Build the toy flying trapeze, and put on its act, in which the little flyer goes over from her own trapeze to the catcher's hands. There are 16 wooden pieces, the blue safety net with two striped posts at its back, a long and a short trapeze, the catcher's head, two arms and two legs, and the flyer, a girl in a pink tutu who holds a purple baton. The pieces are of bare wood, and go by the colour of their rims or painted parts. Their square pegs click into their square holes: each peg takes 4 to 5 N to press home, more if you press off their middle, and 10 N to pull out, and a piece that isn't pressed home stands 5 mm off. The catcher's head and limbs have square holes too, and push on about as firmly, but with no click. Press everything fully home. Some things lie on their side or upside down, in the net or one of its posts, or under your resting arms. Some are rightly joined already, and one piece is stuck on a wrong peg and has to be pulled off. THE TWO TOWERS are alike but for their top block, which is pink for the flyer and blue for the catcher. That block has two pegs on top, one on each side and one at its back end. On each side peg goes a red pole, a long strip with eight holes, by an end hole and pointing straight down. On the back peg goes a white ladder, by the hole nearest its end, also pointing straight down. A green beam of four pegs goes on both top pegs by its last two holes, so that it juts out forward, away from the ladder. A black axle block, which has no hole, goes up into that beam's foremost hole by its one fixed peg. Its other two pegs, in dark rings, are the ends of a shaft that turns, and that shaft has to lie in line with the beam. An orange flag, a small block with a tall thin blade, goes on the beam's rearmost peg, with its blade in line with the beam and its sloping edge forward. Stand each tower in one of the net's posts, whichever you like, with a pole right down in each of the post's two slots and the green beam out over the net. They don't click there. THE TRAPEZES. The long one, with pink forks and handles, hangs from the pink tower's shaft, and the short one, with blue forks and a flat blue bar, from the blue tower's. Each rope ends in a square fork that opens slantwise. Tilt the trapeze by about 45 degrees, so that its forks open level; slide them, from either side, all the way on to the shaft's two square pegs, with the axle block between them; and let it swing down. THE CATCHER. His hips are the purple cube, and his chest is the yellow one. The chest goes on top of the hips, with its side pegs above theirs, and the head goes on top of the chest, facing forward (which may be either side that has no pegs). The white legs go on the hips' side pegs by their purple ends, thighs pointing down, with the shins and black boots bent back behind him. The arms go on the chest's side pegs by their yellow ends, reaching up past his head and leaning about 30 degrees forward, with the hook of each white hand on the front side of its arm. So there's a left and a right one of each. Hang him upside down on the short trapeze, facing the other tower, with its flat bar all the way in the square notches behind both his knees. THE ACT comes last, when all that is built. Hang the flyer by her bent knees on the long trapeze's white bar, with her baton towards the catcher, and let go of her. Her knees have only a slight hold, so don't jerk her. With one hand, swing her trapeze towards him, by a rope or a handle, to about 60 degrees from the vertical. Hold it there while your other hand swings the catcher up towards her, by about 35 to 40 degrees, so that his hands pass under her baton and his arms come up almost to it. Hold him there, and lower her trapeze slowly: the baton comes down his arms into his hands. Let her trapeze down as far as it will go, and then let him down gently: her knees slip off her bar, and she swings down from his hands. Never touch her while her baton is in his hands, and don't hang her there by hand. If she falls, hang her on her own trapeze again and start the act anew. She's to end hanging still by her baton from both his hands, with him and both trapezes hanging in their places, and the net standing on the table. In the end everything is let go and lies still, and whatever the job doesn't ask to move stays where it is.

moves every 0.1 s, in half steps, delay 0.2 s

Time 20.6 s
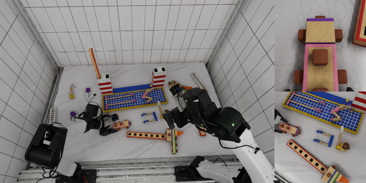C557 R536653324464576555585501553095 L468731337569570517523502403058

L498500501500500500462
L501498502500500500470
L500500500500502500470
L500498500500500500470
L498484501
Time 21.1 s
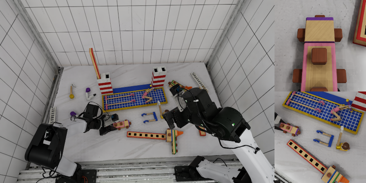C557 R536653324464576555585501553095 L468731337569571517523502403031

L500468500
L502440499
L504412500501502497490
L505400501
L514404480493508488490
L521416457486514481490
L524426443480516475490
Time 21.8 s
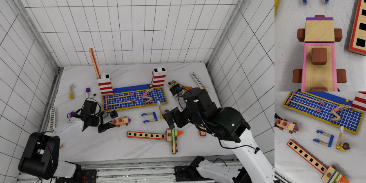C557 R536653324464576555585501553095 L468718338569570519523504403031

R494504501498502504500 L532422434479520466490
R488508503495504508500 L537414430479522459490
R488508503495504508500 L533426447485520464490
R471516506489506521492 L531424451485520464490
R456524508485508533492 L529420452485518464490
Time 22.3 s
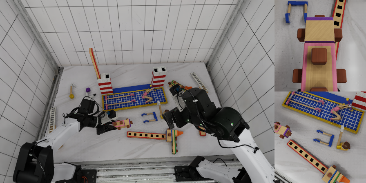C557 R536654324465576554586503552095 L472708327579561506515490402031

R446532507479510543490 L526424458489516467490
R442528505479512550494 L520428464494514471490
R441516503480514555492 L517444478496510479490
R443512502479514557494 L512456485498508485490
R444510501477514558492 L511464491499506487490
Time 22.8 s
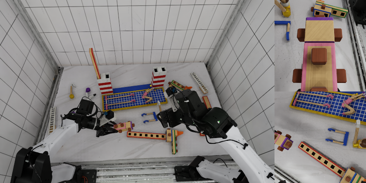C557 R529665325455576546586525544080 L475701321586550497507482402031

R448510499474512558495 L509468495500506488490
R450506495474510558492 L509468495501506490490
R451504493473510556494 L510468496501506490490
R453502489473508556492 L508470498501506490490
R457500487471508555495 L508470498503506489490
